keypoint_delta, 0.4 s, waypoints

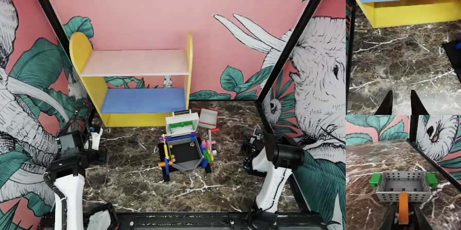R 451 853 531, 32 32 89, 94 0 -34, 23. L -301 655 348, 6 77 64, 100 0 -10, 24. Camera 878, 0 77 64, 100 0 0

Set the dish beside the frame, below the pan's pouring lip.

R497479489490511499499507499 L500500500505500500496499501
